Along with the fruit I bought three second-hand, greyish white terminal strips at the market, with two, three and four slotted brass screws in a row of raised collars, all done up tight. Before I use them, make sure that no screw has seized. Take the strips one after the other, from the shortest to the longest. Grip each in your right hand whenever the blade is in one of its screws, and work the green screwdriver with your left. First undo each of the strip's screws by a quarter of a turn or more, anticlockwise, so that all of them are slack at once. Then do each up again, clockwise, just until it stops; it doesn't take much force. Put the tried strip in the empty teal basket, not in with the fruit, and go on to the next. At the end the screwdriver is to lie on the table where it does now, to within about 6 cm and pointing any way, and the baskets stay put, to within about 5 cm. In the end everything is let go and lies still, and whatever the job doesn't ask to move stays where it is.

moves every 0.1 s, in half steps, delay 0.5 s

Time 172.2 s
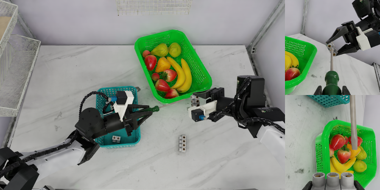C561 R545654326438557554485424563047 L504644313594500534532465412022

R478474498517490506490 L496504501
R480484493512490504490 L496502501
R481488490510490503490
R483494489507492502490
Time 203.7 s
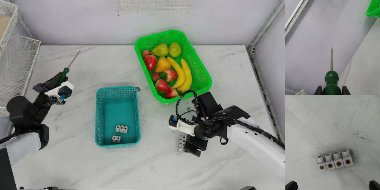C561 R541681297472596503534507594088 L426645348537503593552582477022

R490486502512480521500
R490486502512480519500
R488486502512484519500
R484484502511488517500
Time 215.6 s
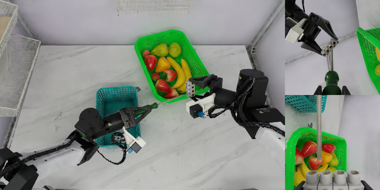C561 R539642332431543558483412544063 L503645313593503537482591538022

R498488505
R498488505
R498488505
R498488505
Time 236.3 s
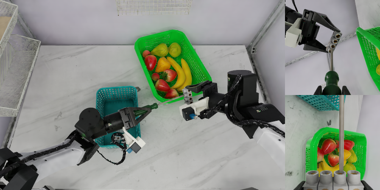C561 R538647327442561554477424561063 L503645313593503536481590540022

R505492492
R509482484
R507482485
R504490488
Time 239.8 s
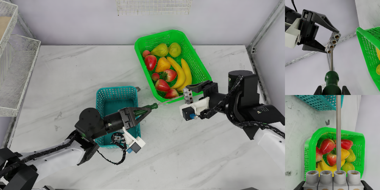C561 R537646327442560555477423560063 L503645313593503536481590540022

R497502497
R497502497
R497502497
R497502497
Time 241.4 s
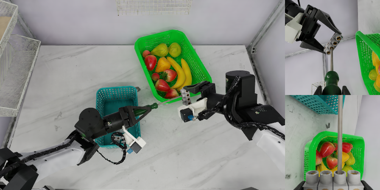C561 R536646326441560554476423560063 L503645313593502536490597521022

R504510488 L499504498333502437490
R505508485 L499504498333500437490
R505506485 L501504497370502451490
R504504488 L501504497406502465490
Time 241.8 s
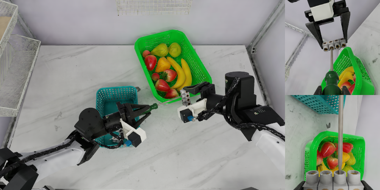C561 R536647326441560554476423559063 L504644313594502535517586451022

R505504492 L499504498445500480490
R506504493 L499504498469500490490
R522504500498506501490 L499504498483500496490
R532504505498510501490 L499504498491500499490
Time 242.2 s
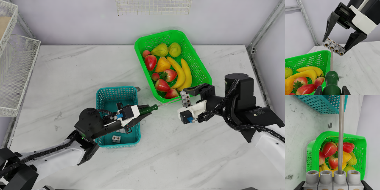C561 R536649325441560554476423560063 L503644313594501535535511407022

R539504507498512501490
R540504509498512501490
R534504506498510501490
R524506502498506501490
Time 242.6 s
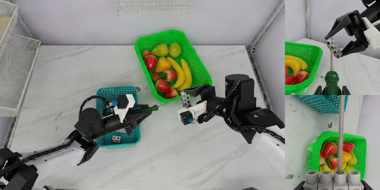C561 R536649325441560554476423560063 L503644313593500536535489407022

R516504496
R509504495 L499496498
R509506495 L499496498
R509508496508498505490 L499496498534502511490
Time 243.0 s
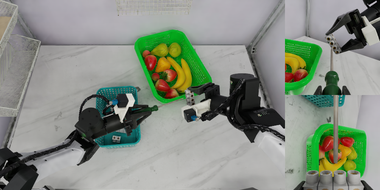C561 R541648327444560557479423561063 L503645313593502536535485408022

R507510497519494512490 L499496498567502524490
R504510500529492515490 L499498498562502522490
R498500507537488518490 L499498498544502515490
R496488512542486521490 L499496498524502508490
R497482514546486521490 L501496497515502505490
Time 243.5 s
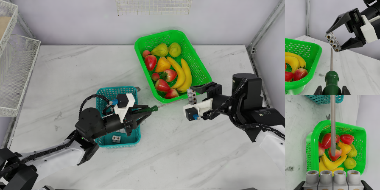C561 R542648327444560558480423561063 L503645313593502536536486408022

R495478515548486520490 L501498497510502503490
R493476515548486520490 L501498497507502502490
R495476515536490516490
R498476511524494512490
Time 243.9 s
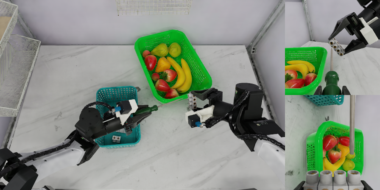C561 R543654326438549561485416552063 L503645313593502535535511407022

R501474508515498507490
R502484506508500505490
R506496504
R506502504
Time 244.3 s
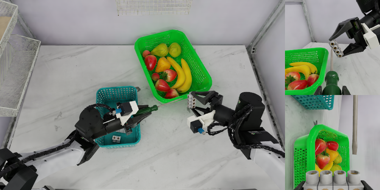C561 R542655327430531564490406534063 L503645313593502535535515407022

R505506502
R504508500
R502508499
R502504499
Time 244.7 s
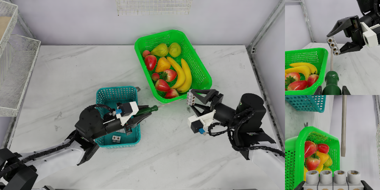C561 R541651328428524565491404526063 L503645313594502535534516407022

R500504500
hold
hold
hold
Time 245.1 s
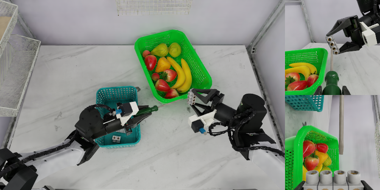C561 R542651328428524565493404527063 L504645313594502535534516407022

hold
R494504496
R489508493
R486510492
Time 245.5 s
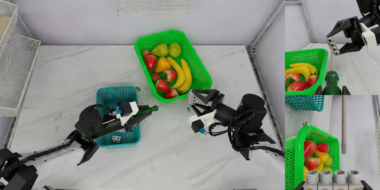C561 R542652328428524565493404527063 L504645313594502535534516407022

R485506493
R488500496
R488498496
R488498496
R490496497
R496492500
R499488503
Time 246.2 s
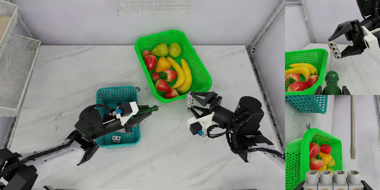C561 R540654326428525565493405529063 L504645313594502535534516407022

R499488503
R498488501
R498488501
R498490501
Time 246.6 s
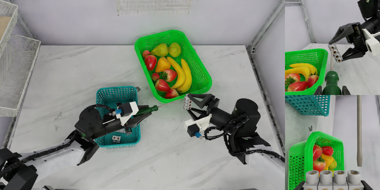C561 R539655325428525565493405530063 L504645313594502535534516407022

R498492501
hold
hold
hold
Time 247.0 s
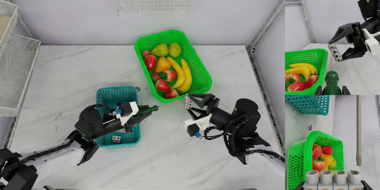C561 R539655326428525565493405529063 L504645313594502535534516407022

hold
R495500498
R489500493500496500490
R485500493
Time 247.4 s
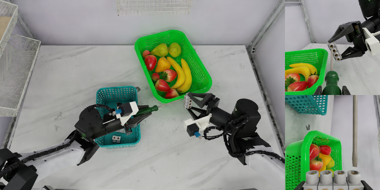C561 R539654326429524566493404527063 L504645313594502535534516407022

R484500491498494501490
R487502494
R494502496
R497502499
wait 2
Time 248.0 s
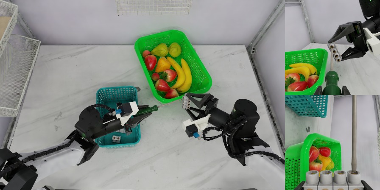C561 R537654325427524564492404527063 L504645313594502535534516407022

R500502496 L500500500455500483490
R502500493 L500500500410500466490
R503500490 L500500500375500451490
R503500490 L500500500357500443490
R503502490 L500500500347500440490
R503502490 L500502500342500438490
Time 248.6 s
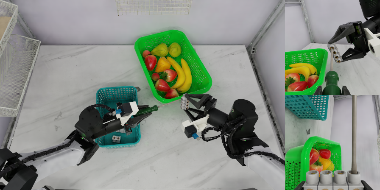C561 R536654325427524564492404527063 L504645313594501535534512407022

R503502490 L500504500340500438490
R503500490 L500504500338500439490
R502500493496498500490 L498504501337500437490
R500498494496496500490 L498504501337500437490
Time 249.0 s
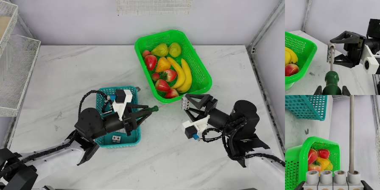C561 R536652324427523565493404525063 L503644313594500535530447420022

R499500496496496500490 L498504501370500451490
R499500496494496500490 L499504503406500465490
R497502497494496500490 L499504503443498479490
R497502497494496500490 L500502500468500489490
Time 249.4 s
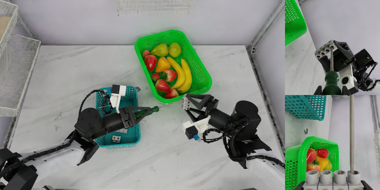C561 R537651323427523565493404525063 L503644313593500536507402482022

R497502497496496500490 L500502500483498494490
R499502498496496500490 L499502503492498497490
hold
R497500497
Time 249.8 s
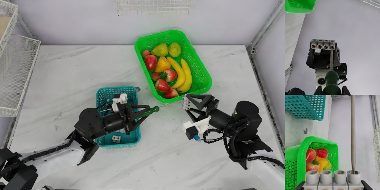C561 R537651323427523565493404525063 L503644313593500537486407535022

R497498497
R497498497
R497498499
R496498500
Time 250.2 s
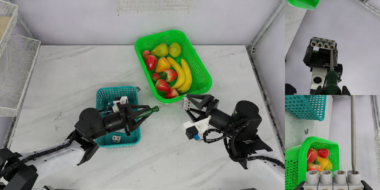C561 R537651323427524564492404527063 L503645313593501537484411542022

R497498499
hold
R500502500 L500498500546500519490
R500504500 L500498500591500536490
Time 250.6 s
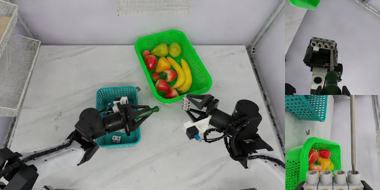C561 R537651323427525564492404528063 L503645313593501537484411542022

R500508500 L500498500626500551490
R500512500 L500500500646500558490
R501512502 L500500500656500561490
R500514504 L500500500661500563490
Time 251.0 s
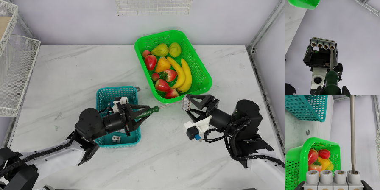C561 R537651322427524563492404528063 L503645313593500537485409539022

R500514504 L502500499663500565490
R498512505 L502500499664500566490
R498512507 L502500499666500566490
R498510507 L500500500666500566490
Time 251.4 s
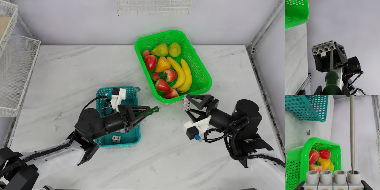C561 R537652323426525563492404528063 L503645313593500536508403478022

R497506510 L500500500666500566490
R497504510 L499500498666500566490
R497500510 L501500497646500558490
R497498510 L502500499626500551490
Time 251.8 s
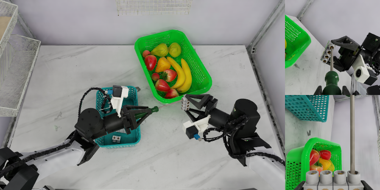C561 R536653324426525562492404528063 L503645313594500535529442424022

R499498509 L500500500585500534490
R501498508 L499500503553500523490
R521500516498512501490 L501500502523500510490
R538502522496516501490 L500500500506500504490
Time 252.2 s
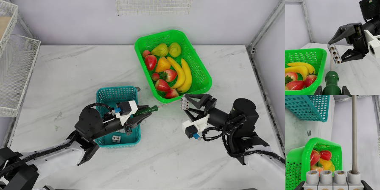C561 R536654324426524562492404528063 L504645313594501534533521408022

R548504525496520501490 L502502499496500501490
R547504527496522501490
R542506527494524500490
R541506529494524500490 L497504503
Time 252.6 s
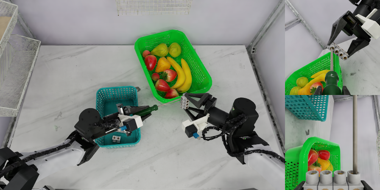C561 R536653325426523563491404526063 L504645313594501534527558423022

R541506529494526500490 L497504503
R541506529494526500490 L497504503
R541506529494526500490 L497504503
R541506529494526500490 L497504503
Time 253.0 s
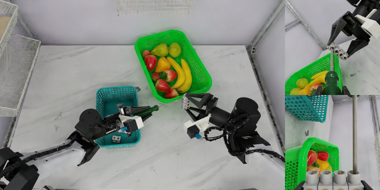C561 R537653324424522561491403524063 L504644312594501534527557423022

R540504528480526493490 L497504503466500489490
R539502524465526486490 L496504501433498476490
R540498521456526480490 L494504502408498466490
R540498515454524475490 L496504500393500461490
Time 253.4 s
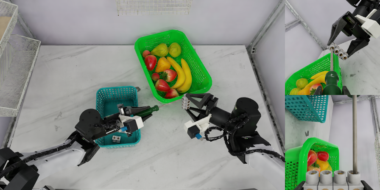C561 R537653324424522561491403524063 L504644312594501533527557423022

R513518484445508474490 L499500496387502455490
R501536470439500474490 L502496493384502452490
R497542463436498473490 L502494493414502464490
R496544461436496473490 L502494493446502476490
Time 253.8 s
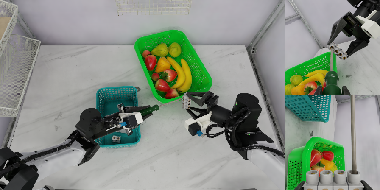C561 R541650329430532564491407536063 L504645313594502535532538413022

R494540455436494473490 L502494493471502485490
R494534455439492474490 L502492493484502491490
R495532453439492474490 L502494493491502493490
R494530449437490475490 L502494493496502495490
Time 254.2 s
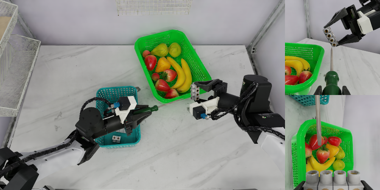C561 R545646331437548560487416553063 L504645313594502535535490407022

R493528447437490475490 L502492493
R494526445437490475490 L500492496
R493526443452490480490 L500492496
R494526445465490486490 L500492496
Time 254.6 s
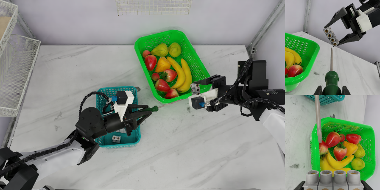C561 R545646331444571543480438575063 L504646314593502535535472410022

R493524447475490490490 L500492496
R489518459485490493490 L500494496
R487516471489490493490 L500494496
R486514473490490495490 L501498497
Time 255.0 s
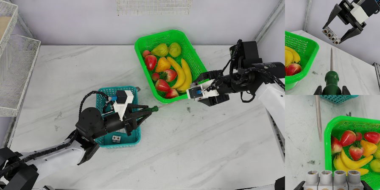C561 R545646331450582527475457587063 L504646313593502535534469411022

R490512478492492497490
R495510487495494498490
R500506494
R499506496
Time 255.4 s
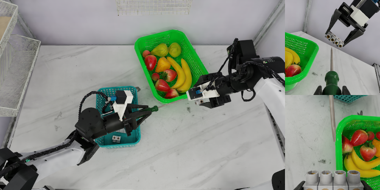C561 R546647327453586519474466590063 L503645313593501535534470411022

R499504498
hold
hold
hold
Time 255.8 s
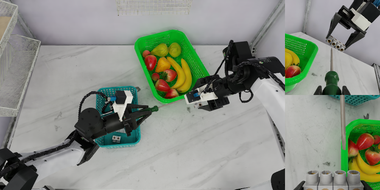C561 R545648324454587515470469590063 L503644313594501535534470411022

hold
hold
R491502499
R485502499
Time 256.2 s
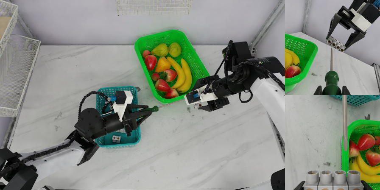C561 R545649324454588514469469590063 L503644313594501535534471410022

R480500499
R481500501
R487500505
R486498508
R484498508501506502490
R488498509501506502490
R493496509503506501490
R497496510503506501490
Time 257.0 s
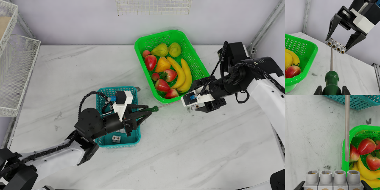C561 R541649323454588512467470589063 L503644313594501535534471410022

R499496509
R499496509
R498496507
R498496507
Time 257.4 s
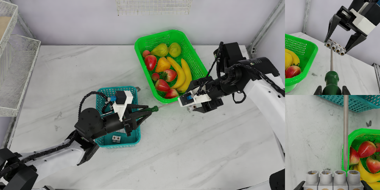C561 R540649323454588512467470590063 L503644313594501535534471410022

R500498504
hold
hold
hold
